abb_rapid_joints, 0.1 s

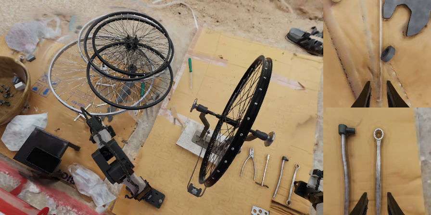R joints -38 116 81 -34 -17 -35, 389 -457 58, 45 1 -89, 0 -100 -1, 30. L joints 67 108 59 -22 3 7, 159 564 9, 17 28 -94, 86 -51 0, 26. Camera 52 143 1040, 36 19 -91, 47 -88 0
T_ROB_R: MoveAbsJ [-38.5,116.3,81.4,-33.5,-16.6,-35.1], vmax, fine, tool0;
T_ROB_R: g_MoveTo 29.7;
T_ROB_L: MoveAbsJ [66.9,108.1,59.2,-21.9,2.6,7.3], vmax, fine, tool0;
T_ROB_L: g_MoveTo 26.2;

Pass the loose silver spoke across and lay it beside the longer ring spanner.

T_ROB_R: g_MoveTo 30.5;
T_ROB_L: MoveAbsJ [67.3,110.3,59.3,-20.6,2.9,8.0], vmax, fine, tool0;
T_ROB_L: g_MoveTo 25.9;
